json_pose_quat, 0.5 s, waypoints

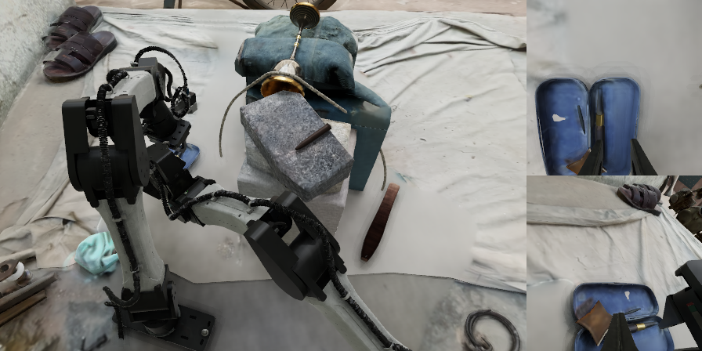R 301 395 93, 52 75 -40, 83 -35 43, 0. L 379 360 71, 18 -8 -98, -15 -99 5, 25. Camera -116 -17 782, 54 17 -82, 29 -96 -1
{"right": {"position": [0.301, 0.395, 0.093], "rotation": [0.130, -0.625, -0.557, -0.531], "gripper": 0.000}, "left": {"position": [0.379, 0.360, 0.071], "rotation": [0.031, 0.992, -0.073, 0.094], "gripper": 0.025}}

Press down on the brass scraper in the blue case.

{"right": {"position": [0.304, 0.396, 0.074], "rotation": [0.112, -0.625, -0.573, -0.518]}, "left": {"position": [0.401, 0.371, 0.065], "rotation": [0.016, 0.987, -0.087, 0.131], "gripper": 0.023}}
